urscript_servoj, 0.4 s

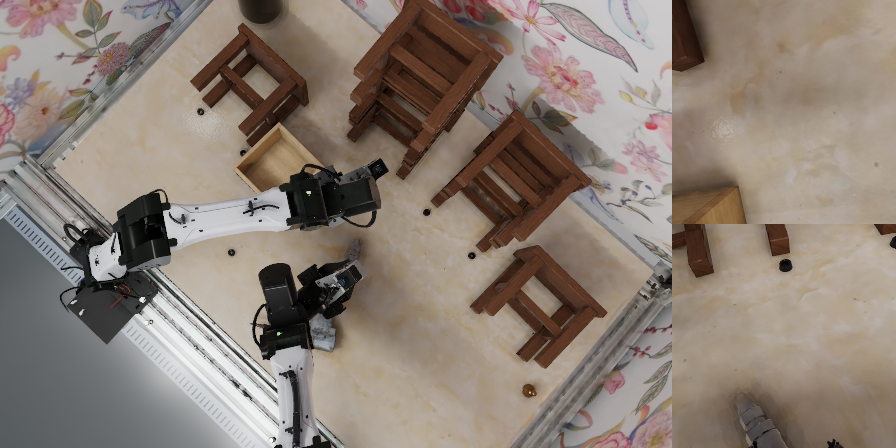R joints 55 103 54 -8 50 55, 328 -63 77, 83 -15 -53, -23 -97 -8, 33. L joints -35 127 109 -54 -19 -15, 439 59 86, 42 10 -90, -25 -94 -22, 13. Camera 277 -71 1146, 10 8 -99, 67 -74 0
servoj([0.9619, 1.7890, 0.9441, -0.1368, 0.8744, 0.9529]) # right
rq_move(166) # right
servoj([-0.6153, 2.2091, 1.8998, -0.9491, -0.3256, -0.2673]) # left
rq_move(218) # left

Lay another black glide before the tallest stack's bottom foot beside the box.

servoj([1.1537, 2.0055, 1.3003, -0.8409, 0.9778, 1.5358]) # right
rq_move(164) # right
servoj([-0.5481, 2.4022, 2.1975, -1.0950, -0.4091, -0.2172]) # left
rq_move(235) # left
